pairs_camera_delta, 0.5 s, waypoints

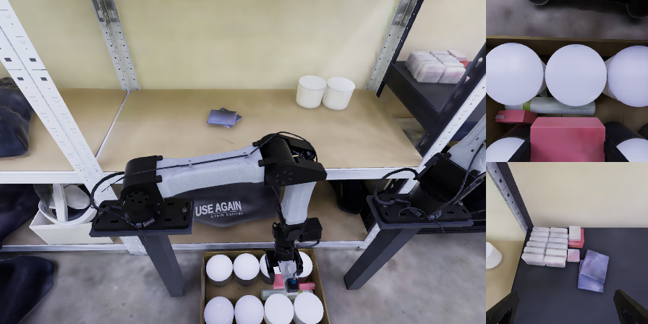R 671 -306 575, -5 -22 97, 100 -2 5, 95. L 123 369 803, 0 94 35, -100 3 -7, 59. Camera 974, 2 -70 -72

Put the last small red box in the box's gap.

R: position x=+0 y=+0 z=+0 | L: position x=-3 y=+26 z=+34 rotation rx=+1.0 ry=-0.3 rz=+1.1 grip=-3
